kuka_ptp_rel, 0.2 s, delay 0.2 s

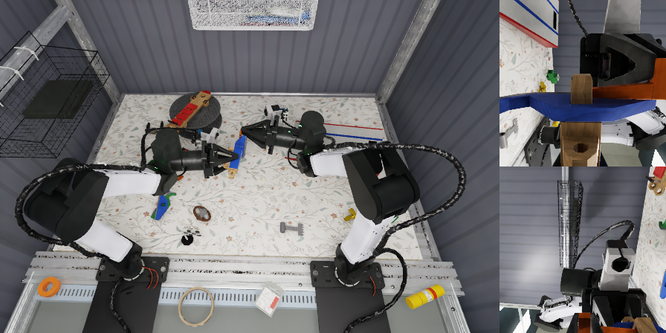R joints 23 98 46 61 -59 97, 327 -12 240, 14 99 7, 1 7 -100, 9. L joints -27 87 33 48 57 -84, 261 17 194, 12 -99 -6, -1 -7 100, 22. Camera -189 -47 818, 56 3 -83, 3 -100 -1

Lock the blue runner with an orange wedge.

R: PTP_REL {A1 0.23, A2 1.02, A3 -0.75, A4 1.78, A5 0.22, A6 -0.06}
R: GRIP(0.0)
L: PTP_REL {A1 0.03, A2 -0.13, A3 -0.04, A4 -0.04, A5 -0.11, A6 -0.03}
L: GRIP(0.0)
